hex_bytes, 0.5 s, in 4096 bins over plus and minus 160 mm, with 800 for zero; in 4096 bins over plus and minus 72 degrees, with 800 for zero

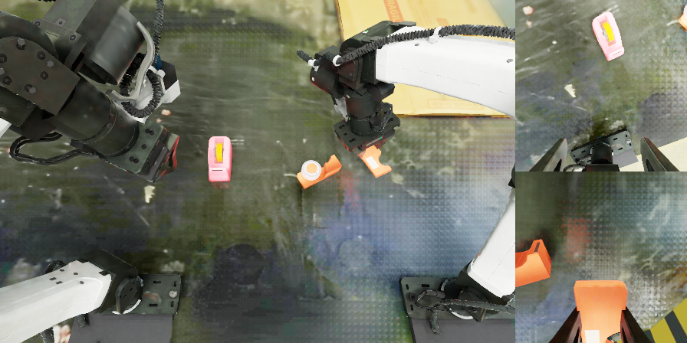R 229 506 309, 35 93 -5, 87 -31 37, 34. L -163 366 211, 10 97 22, 90 0 -43, 68. Camera 595, 0 89 45, 100 0 0

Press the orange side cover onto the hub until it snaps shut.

9035917087458512D3FFF800800800800800800439
